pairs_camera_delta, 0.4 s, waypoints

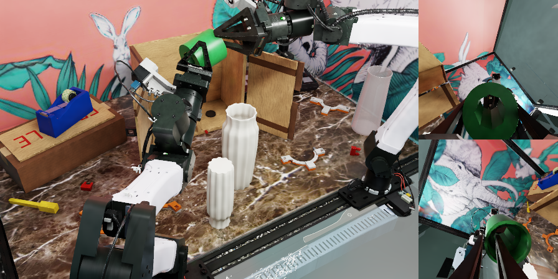R 23 -206 867, -95 21 -22, -13 36 92, 24. L -23 -164 876, 21 -90 38, 16 -35 -92, 70. Camera 797, 0 -78 -62

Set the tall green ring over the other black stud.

R: position x=-2 y=-2 z=-4 rotation rx=+0.1 ry=-0.1 rz=+0.9 grip=+1 | L: position x=+0 y=-2 z=-1 rotation rx=+0.6 ry=-0.3 rz=-0.1 grip=-12
